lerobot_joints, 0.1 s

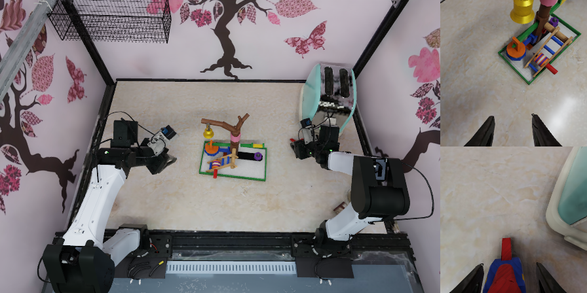R joints -3 96 38 9 -16 -16, 389 -281 36, 65 23 -72, 33 -94 -1, 57. L joints -2 64 52 -48 30 40, 259 208 180, 43 -51 -75, -77 -64 0, 41. Camera -120 42 918, 49 0 -87, 0 -100 0
{"right_j1.pos": -2.7, "right_j2.pos": 96.4, "right_j3.pos": 38.1, "right_j4.pos": 9.3, "right_j5.pos": -16.1, "right_j6.pos": -16.3, "right_grip.pos": 62, "left_j1.pos": -2.1, "left_j2.pos": 63.7, "left_j3.pos": 52.3, "left_j4.pos": -48.5, "left_j5.pos": 29.7, "left_j6.pos": 40.1, "left_grip.pos": 44}

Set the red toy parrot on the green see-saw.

{"right_j1.pos": -2.7, "right_j2.pos": 96.4, "right_j3.pos": 37.7, "right_j4.pos": 10.0, "right_j5.pos": -16.2, "right_j6.pos": -16.3, "right_grip.pos": 19, "left_j1.pos": -2.1, "left_j2.pos": 63.7, "left_j3.pos": 52.3, "left_j4.pos": -48.5, "left_j5.pos": 29.7, "left_j6.pos": 40.1, "left_grip.pos": 44}
